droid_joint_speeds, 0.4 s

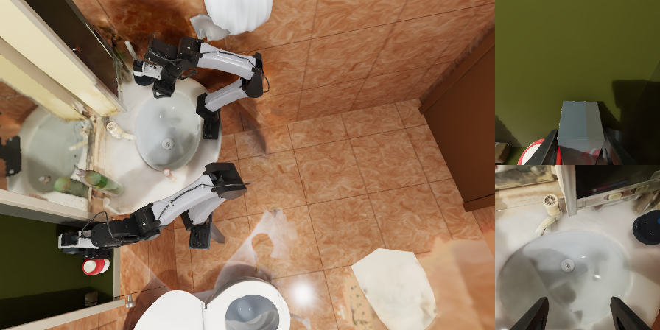R joints 0 38 58 -71 0 0, 177 -224 230, 63 1 -78, 1 -100 -1, 60. L joints 29 50 37 -4 16 4, 309 352 252, 93 20 -29, 21 -98 0, 43. Camera -188 382 1058, 2 -35 -94, -100 -4 0

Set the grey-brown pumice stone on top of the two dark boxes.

[0.00, 0.00, 0.00, 0.00, 0.00, 0.00, 0.35, 0.24, -0.25, 0.05, -0.30, -0.14, 0.05, 0.61]
